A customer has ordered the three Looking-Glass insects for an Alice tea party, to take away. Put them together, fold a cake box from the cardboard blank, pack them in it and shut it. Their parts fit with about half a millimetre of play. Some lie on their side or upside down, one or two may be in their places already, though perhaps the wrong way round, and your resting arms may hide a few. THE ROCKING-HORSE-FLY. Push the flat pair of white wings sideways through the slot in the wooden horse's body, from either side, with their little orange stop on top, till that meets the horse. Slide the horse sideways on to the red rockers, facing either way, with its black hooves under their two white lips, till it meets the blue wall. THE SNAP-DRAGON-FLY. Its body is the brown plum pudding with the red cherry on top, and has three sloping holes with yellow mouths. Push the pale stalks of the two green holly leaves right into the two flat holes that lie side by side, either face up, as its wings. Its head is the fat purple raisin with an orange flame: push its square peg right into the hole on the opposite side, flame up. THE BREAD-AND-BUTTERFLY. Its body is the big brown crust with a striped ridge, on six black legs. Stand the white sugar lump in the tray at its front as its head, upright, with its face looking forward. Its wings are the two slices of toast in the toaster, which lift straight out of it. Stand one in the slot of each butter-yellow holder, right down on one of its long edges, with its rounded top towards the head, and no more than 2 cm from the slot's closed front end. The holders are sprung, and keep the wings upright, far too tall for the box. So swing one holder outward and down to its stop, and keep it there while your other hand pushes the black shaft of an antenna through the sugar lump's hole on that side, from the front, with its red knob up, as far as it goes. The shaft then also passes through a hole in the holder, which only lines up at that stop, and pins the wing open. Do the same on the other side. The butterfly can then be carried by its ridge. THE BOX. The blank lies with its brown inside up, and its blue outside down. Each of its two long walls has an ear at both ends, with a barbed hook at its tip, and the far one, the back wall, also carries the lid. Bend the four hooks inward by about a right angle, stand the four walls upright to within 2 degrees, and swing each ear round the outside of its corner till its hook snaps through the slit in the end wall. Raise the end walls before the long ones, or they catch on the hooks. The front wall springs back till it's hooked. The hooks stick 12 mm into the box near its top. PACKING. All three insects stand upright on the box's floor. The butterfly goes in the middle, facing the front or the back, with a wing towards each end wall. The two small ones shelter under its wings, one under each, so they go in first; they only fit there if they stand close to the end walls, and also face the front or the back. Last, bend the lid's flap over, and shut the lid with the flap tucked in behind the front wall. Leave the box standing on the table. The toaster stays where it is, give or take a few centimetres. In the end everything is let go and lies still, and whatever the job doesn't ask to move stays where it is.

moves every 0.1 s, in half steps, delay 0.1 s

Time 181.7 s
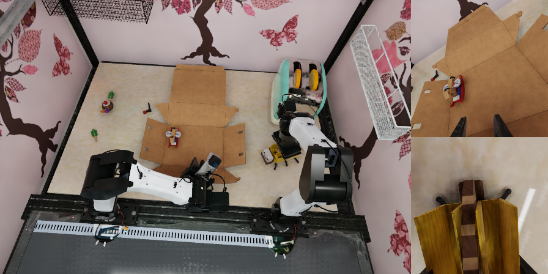C560 R581720357524597508529501404063 L494704340501534594583553480027

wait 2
R500466500
R500434498
R500402500
R502380504
R502404500
R503438492
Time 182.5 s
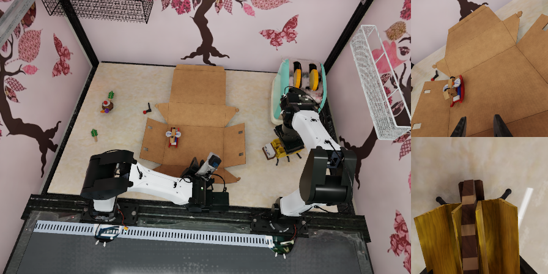C560 R581710358523597508530501404063 L494704340501534594583553480027

R503470484
R503478490
R502476498
R502476502506500498490
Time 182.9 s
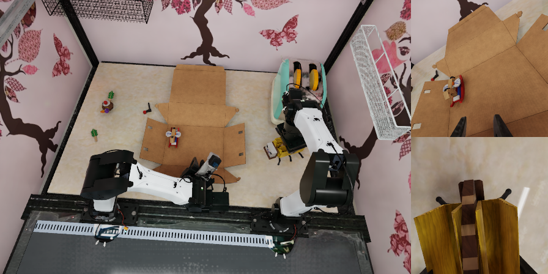C560 R581707356523597506530499404063 L494704340501534594583553480027

R502476504506500498490
R502476506508500497490
R502476506508500497490
R502476506508500497490
R502476506508500497490
R502476506508500497490
R502478506508500497490
